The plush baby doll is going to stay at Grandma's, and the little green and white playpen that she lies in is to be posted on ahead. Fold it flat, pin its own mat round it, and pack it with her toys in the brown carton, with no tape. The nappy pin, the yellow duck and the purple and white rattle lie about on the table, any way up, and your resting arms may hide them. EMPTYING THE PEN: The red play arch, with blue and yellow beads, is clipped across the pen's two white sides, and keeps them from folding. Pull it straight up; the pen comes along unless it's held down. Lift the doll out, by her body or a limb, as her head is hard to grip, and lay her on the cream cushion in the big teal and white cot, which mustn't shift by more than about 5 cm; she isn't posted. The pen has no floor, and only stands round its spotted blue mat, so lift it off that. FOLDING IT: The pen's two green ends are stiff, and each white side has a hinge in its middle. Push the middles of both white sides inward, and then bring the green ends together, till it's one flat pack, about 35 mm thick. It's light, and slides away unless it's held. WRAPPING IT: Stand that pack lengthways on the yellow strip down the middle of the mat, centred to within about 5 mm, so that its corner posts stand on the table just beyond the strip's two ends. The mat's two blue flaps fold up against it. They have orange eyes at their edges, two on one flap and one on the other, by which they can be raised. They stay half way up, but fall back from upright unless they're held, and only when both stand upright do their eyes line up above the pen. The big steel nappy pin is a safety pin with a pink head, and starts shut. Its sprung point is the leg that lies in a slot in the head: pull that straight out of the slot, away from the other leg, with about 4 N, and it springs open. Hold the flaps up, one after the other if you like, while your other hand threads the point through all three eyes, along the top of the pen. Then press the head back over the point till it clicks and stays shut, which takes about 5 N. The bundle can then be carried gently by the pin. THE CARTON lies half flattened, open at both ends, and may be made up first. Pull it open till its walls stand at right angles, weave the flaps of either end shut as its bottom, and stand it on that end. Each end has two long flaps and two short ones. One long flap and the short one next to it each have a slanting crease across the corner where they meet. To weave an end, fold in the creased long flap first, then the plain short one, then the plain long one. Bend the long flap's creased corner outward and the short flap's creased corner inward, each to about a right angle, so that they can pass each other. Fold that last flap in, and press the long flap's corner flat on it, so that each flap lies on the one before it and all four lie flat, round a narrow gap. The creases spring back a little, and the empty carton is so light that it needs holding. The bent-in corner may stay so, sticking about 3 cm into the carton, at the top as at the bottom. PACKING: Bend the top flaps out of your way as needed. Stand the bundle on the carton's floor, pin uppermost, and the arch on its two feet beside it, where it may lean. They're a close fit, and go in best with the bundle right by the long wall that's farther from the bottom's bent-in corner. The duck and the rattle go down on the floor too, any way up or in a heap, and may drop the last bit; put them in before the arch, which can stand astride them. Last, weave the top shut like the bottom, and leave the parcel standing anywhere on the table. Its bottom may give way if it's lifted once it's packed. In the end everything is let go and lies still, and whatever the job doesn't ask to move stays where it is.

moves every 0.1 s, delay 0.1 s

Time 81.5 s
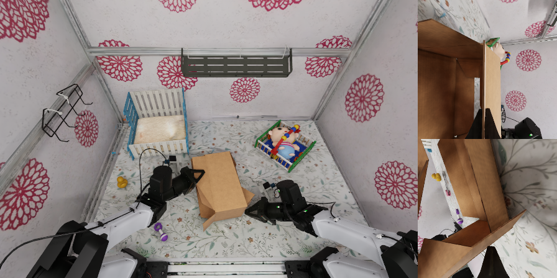C550 R539686318421558518556581486000 L497663348572531562535406506002

R514506488499499505500 L503500497500503499498
R514507490498500506500 L502500498
R515507491498501507500
R510506490498499505500
R507504490498498505500
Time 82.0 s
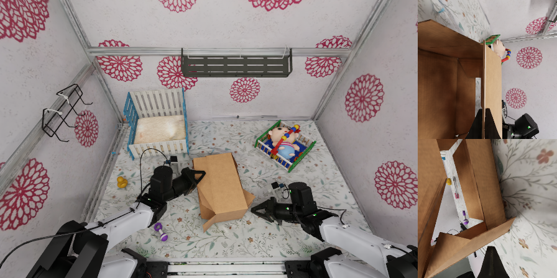C550 R544684319417551523550586487000 L498663347573531561535407506002

R507504490498499505500
R509506490498500506500
R510507490497500506500
R508505490498499506500
R505505490498498504500
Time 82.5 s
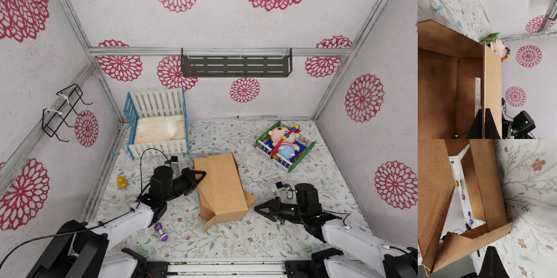C550 R547683320415545527543589488000 L498663347574531560535406505002

R502508487496498502500
R501510486495498501500
R502511487495498501500
R502511487495499501500
R502511487494499500500
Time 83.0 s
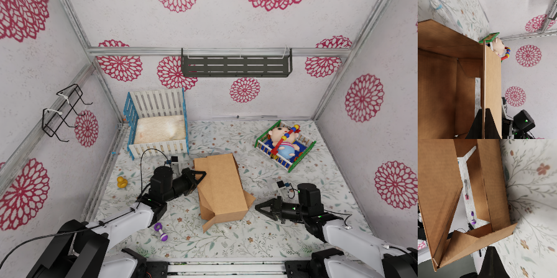C550 R548682321413542527541591491000 L498663346574531559534406505002

R502512487494499500500
R502511487494499500500
R502511487494499500500
R502511487494499500500
R502511487494499500500
R502511487494499500500
R502510489494499500500
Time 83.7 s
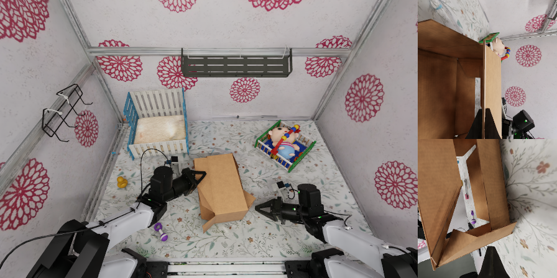C550 R548683320413542526541591490000 L498663346574530559534406505002

R501507493496499500500
R501503496
R500503497
R501503497
R501503498
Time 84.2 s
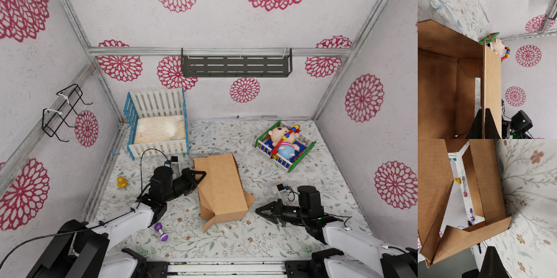C550 R548684318413542525541591488000 L498663346574530559534406505002

R500503498
R500503498
R500503498
R500503498
R500503498
R500503498
R500503498
R500502498
R500502499
R500501499
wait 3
R499501503 L500502500
R497501507 L500504500
R496501510 L500504500
R494498515 L500503500
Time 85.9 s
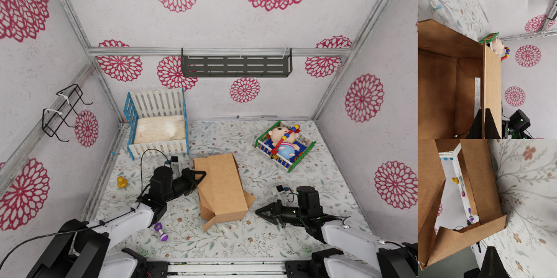C550 R548686317413544523541590485000 L498663346575530560534406505002

R493493516504501501500 L500503500
R493490517505501501500 L500503500
R493489517505502500500 L499503500
R494491517504502500500 L499503500
R494492516504502500500 L500503499
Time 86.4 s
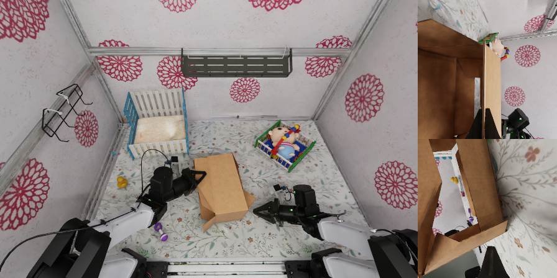C550 R546687319413544521541590484000 L498663347575529560534406505002

R495493516503502500500 L500503499
R494493515504502500500 L500503499
R494492516504502500500 L500503500
R494493515504502500500 L500503499
R494492516504503500500 L500503499
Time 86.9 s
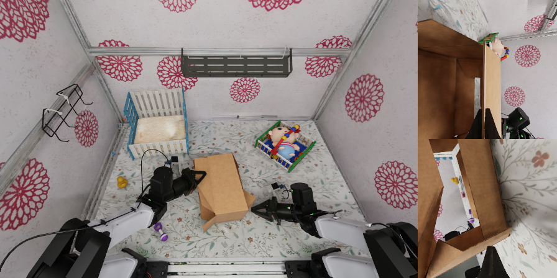C550 R544687320412543521541590484000 L498663347575529560534406505002

R494492516504503500500 L499503500
R493492515504502500500 L500503499
R492491516504502500500 L500503499
R492490517505502500500 L500503499
R491489518506502500500 L500503499
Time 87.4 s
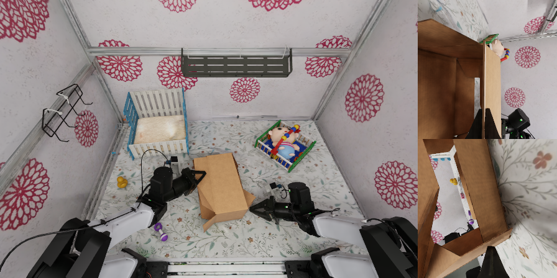C550 R543688321413545521542589482000 L498663347574529561534406505002

R490488518506502501500 L500503498
R489488518506502501500 L501503498
R489487519507502501500 L501504497
R490485519508502502500 L502504497
R492485518508502502500 L502504497
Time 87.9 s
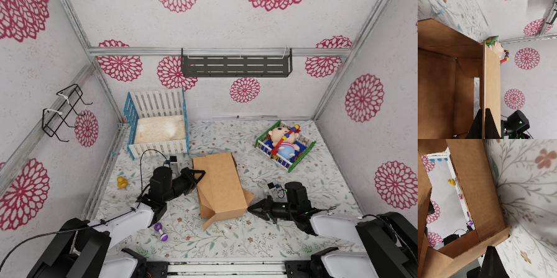C550 R541689321414546520543588481000 L497663348573529562533406505002

R493484518508501502500 L503504496498502501498
R493484517508501502500 L503504496498503502498
R493484517508501502500 L503504496499503501498
R493484516508501502500 L503504495498503501498
R494484516508501502500 L503504495498503501498
R494484516508501502500 L503504495498503502498
R494485516508501502500 L503504495498503502498
R494484516508501502500 L503504495498503501498
R494484516508501502500 L503504495498503501498
R494484516508501502500 L503504495498503502498
R494484516508501502500 L503504495498503502498
R494485516508501502500 L503504495498503501498
R494485515508501502500 L504504495498503501498
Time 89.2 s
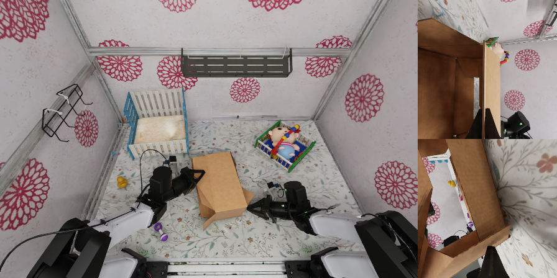C550 R541688323414546521543588481000 L497663348572529563533406506002

R495488511506500502500 L504504494499504501498
R497491508505500502500 L505504494499504501498
R497492507504500502500 L505503494499504501498
R497492507504500502500 L505503494499504501498
R497492507504500502500 L505503494499504501498
R497492507504500502500 L505503494499504501498
R497492507504500502500 L505503494499504501498
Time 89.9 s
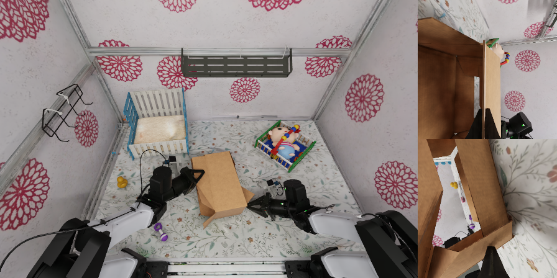C550 R540687324414546523542589483000 L497663348572529563533406506002

R497492507504500502500 L505503494499504501498
R497493505504500501500 L505503494499504501498
R499497502 L505502494499504501498
L505502495499504501498
L504502495499504500498
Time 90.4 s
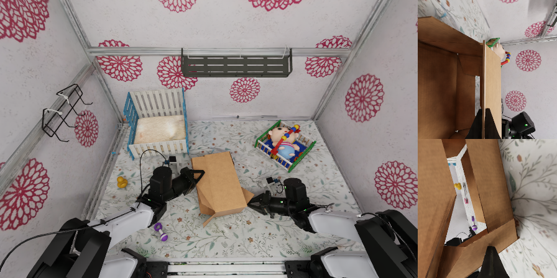C550 R539685326413543525541590486000 L497664348572530563534406506002

L504501495499503500498
L505501495499503500498
R498500500 L505501495499504500498
R496499501 L504501495499503500498
R494499503 L504501495499503500498
R493499504 L504501496499503500498
R493500504 L504501496
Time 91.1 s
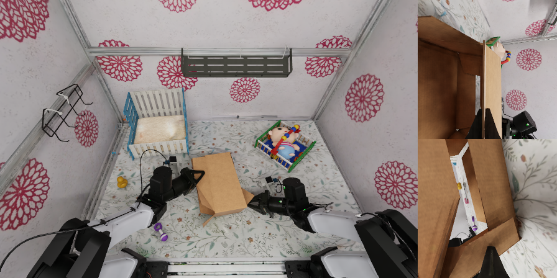C550 R538685326413543525541590487000 L497664348572530562535406506002

R493500503 L504500496
R492500502 L504500496
R491500502 L503500497
R490500501 L503500497
R490500501 L503500497
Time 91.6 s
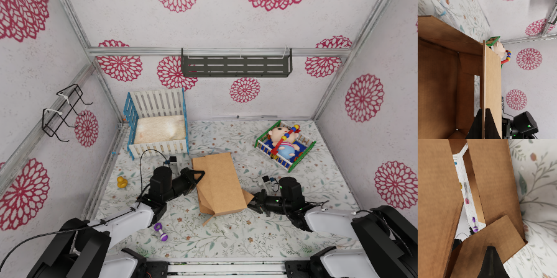C550 R535684327413543525542590488000 L497664348572530562535406505002

R494501500 L503500497
R494501498 L503500497
R495501496 L503500497
R495500496498497501500 L503500497
R495500495498497501500 L503501497
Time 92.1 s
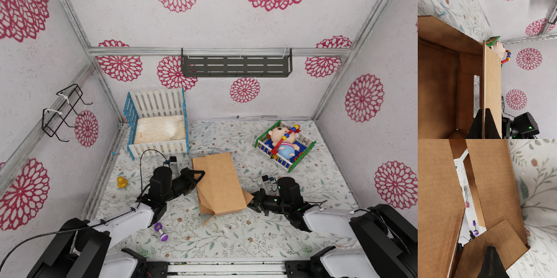C550 R534684329414544527542590487000 L497664348572530562535406505002

R495500495498497501500 L503500497
R495500495498497501500 L503500497
R495501495498497501500 L503500497
R495500495498497501500 L503500497
R495500495498497501500 L503500497
R495500495498497501500 L503500497
R495500495498497501500 L503500497
R496500492498497501500 L503498497
R496500489498497501500 L503496497
R497501486498497501500 L503496497
R497501483498497501500 L503497497
R498501480498497501500 L503497497
R499501479498497501500 L503497498
R499502480498496501500 L503498499
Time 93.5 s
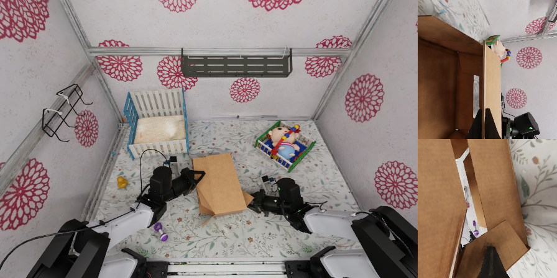C550 R534684328415544528542590487000 L497664347573531561535406505002

R499503480497496501500 L502498500
R500504479497496501500 L501498501
R500504480496496501500 L500498502
R500505481496496501500 L500498502
R499506483496496501500 L499498503
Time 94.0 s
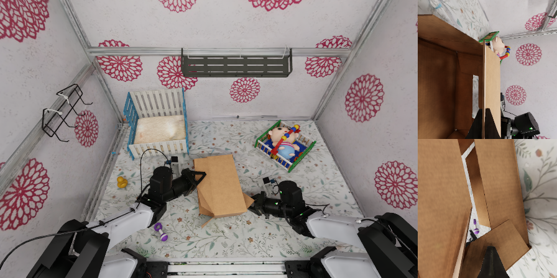C550 R534683326415543529541590488000 L498664346575530559535406504002

R499507483496496500500 L499498503
R499507484495496500500 L499498503
R499507484495496500500 L499499503
R499507484495496500500 L499498503
R499507484495496500500 L499498503
R499507484495496500500 L499499503
R499507484495496500500 L499498503
R500507484495496500500 L499498504
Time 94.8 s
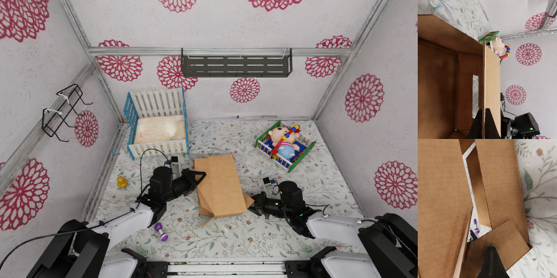C550 R534683325414543529541590489000 L498664346575530559535406504002

R499507486496496500500 L499499504499497500498
R499507487496496500500 L498499504499497500498
R500507487495496500500 L498499505499497500498
R500507488495496500500 L498499505499496500498
R514508491495496500500 L498499505499496500498
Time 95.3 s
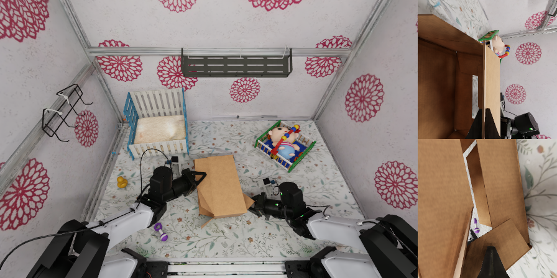C550 R534683325414542529541591489000 L498664346576530558535406504002

R528510495495496500500 L498499505499497500498
R527510494496496499500 L498499505499496500498
R529513501498496497500 L496497507499496500498
R527514504499494496500 L496497507500496500498
R521513521504490493500 L496497507500496500498
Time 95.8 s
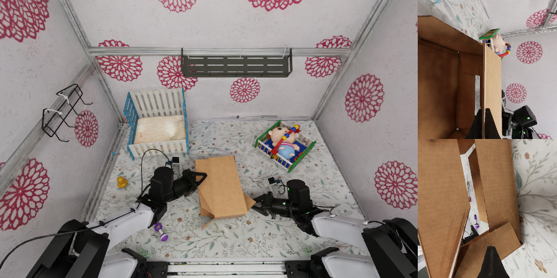C550 R541683325412540526539591490000 L499664345576531557535406504002

R510514531508486491500 L496497507500496500498
R503513520507487492500 L496497507500496500498
R502514519508486491500 L496497507500496500498
R503516521508485490500 L496497507500496500498
R504515520505489491500 L496497507500496500498
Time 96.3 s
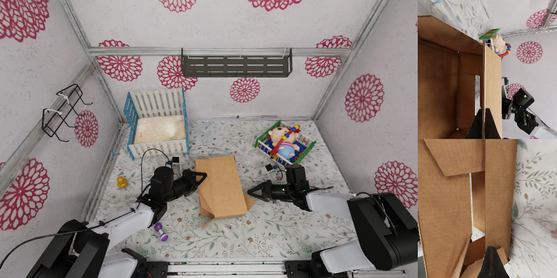C550 R542683338412543518545589509000 L499664345576531557535406504002

R505516523507488491500 L496497506500496499498
R506517522507487490500 L496498505500497499498
R506517518504489491500 L496498505501497499498
R506517521505488490500 L496498504501497499498
R507519521506487489500 L497498504
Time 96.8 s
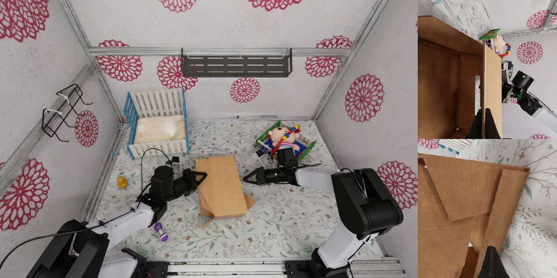C550 R539683352413547512548581532000 L499664345576531557535406505002

R508519517503490491500 L497498504501497499498
R508520519504489489500 L497498504501497499498
R509522520504487488500 L496498505501497499498
R509521517502490489500 L496498505501497499498
R509522519504489488500 L496498504501497499499
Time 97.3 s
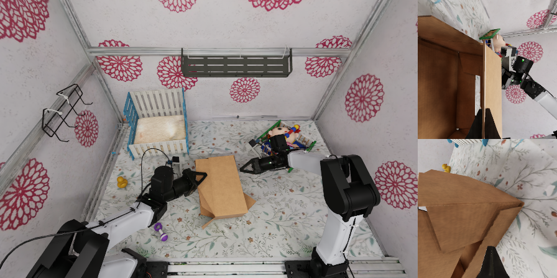C550 R537683365415552506547571553000 L499664345576531557535406505002

R510524517504487487500 L497498504501497499499
R511522515502490489500 L497498504501497499498
R510523517503489488500 L496498504501497499498
R510525516503487486500 L496498504501497499498
R510523514501489488500 L496498505501497499498
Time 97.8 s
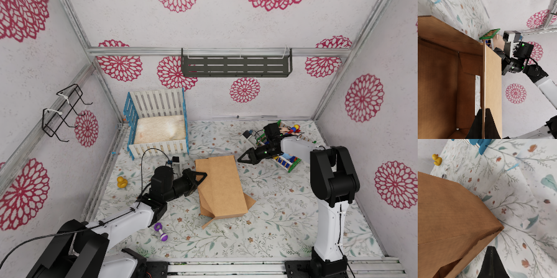C550 R535684377419558503543557570000 L499664345576531557535406505002

R509525515502488487500 L496498504501497499498
R510526514501486486500 L497498504501497499498
R510525510499489488500 L497498504501497499498
R503527500496492492500 L496498505501497499498
R497529487492494495500 L496498504501497499498
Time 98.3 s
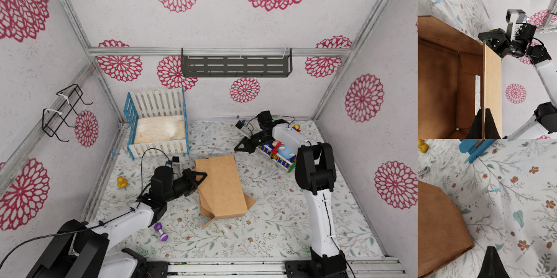C550 R533684391423564503536540584000 L499664345576531557535406505002

R488528486491496498500 L496498504501497500498
R485526487492498500500 L497498504501497499498
R487523487492500501500 L497498504501497499498
R496521490491501501500 L496498504501497499498
R499519491490502501500 L496498504501497499498
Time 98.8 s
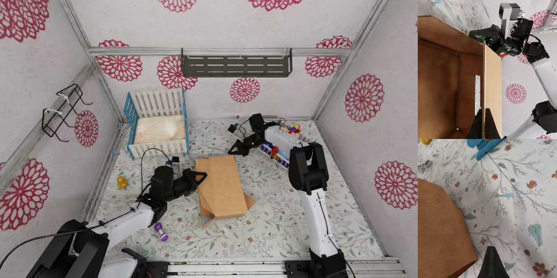C550 R525688389423564498530539587000 L499664345576531557535406505002

R500518492490503502500 L496498504501497499498
R499520491490502501500 L496498504501497499498
R499521489489502501500 L497498504501497499498
R499520489490502501500 L497498504
R500522489489502501500 L498498503
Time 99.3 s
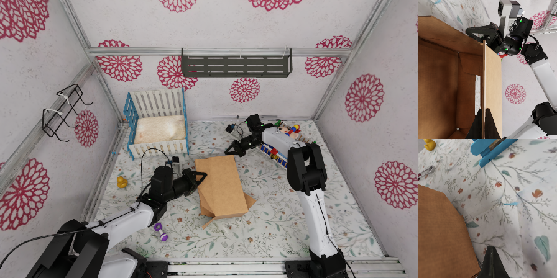C550 R521688389420561498528540587000 L499664346576531557534406506002

R501522489489502500500 L498498503
R503519491490502500500 L498499503
R505520491490502499500 L498499503
R508521490490502498500 L498498503
R510521491490502498500 L498499503
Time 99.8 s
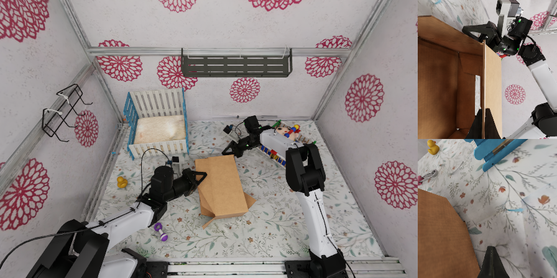C550 R518689388419558498527541587000 L499664346576531558534406506002

R510521490490502497500 L498499503
R510519491490501497500 L498499503
R510520490490501497500 L498499502
R510519490489502497500 L498499502
R510519490489502497500 L499499502
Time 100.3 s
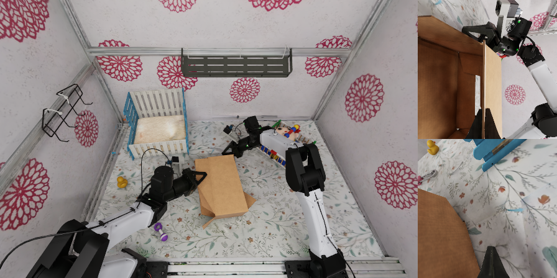C550 R518689388419558498528541587000 L499664346575531558534406506002

R510520490489502497500 L499499501
R510519490490501497500 L499499502
R510519490490501497500 L498499502
R510519490490501497500 L499499502
R510519490490502497500 L499499501
R510519490490501497500 L499499501
R510519491490501498500 L499499501
R510518491490501498500 L499499501
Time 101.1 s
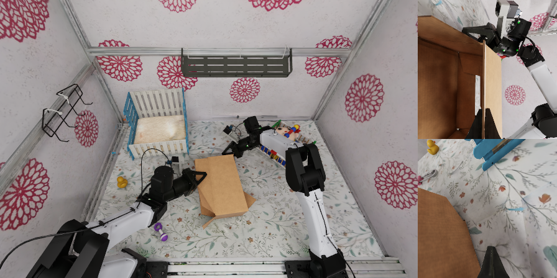C550 R518689388419558498528542587000 L499664346575531558534406506002

R509518492491501498500 L499499502
R509516493492502498500 L499499501
R509515494492502498500
R509515494492502498500
R509515494492501498500
R509515494492501498500
R509515494493501498500
